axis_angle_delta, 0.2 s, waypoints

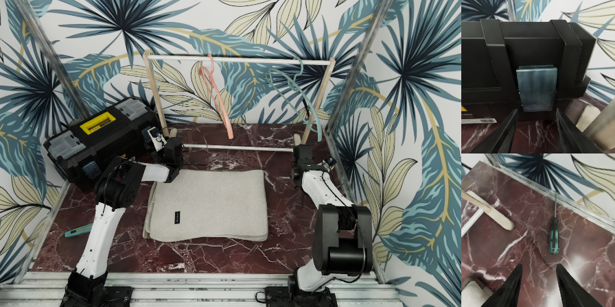R 351 -388 102, 38 -42 -82, -82 -57 -8, 48. L 580 236 73, 71 69 -12, 69 -72 0, 56. Camera -144 -86 884, 63 -1 -77, 0 -100 1

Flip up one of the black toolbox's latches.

right position: -1.9 -1.6 -2.7; rotation: 0.19 0.80 -0.57 6.9; gripper: 4.8
left position: 0.6 0.6 -0.1; rotation: 0.74 -0.30 -0.60 0.7; gripper: 5.6
